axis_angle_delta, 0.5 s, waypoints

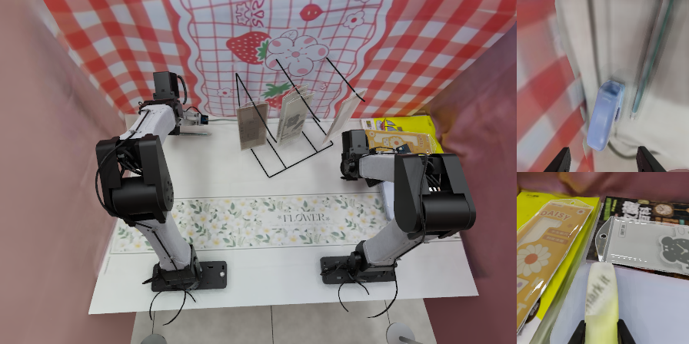R 290 -371 47, 19 -84 -51, -98 -20 -3, 23. L 466 319 87, 47 35 -81, -88 8 -48, 52. Camera -30 55 799, 39 -3 -92, -4 -100 1

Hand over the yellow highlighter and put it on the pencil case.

right position: -0.7 -0.1 -0.3; rotation: -0.16 0.99 0.02 2.5; gripper: 1.7
left position: 0.4 0.8 -0.8; rotation: 0.64 0.02 0.77 1.3; gripper: 5.3
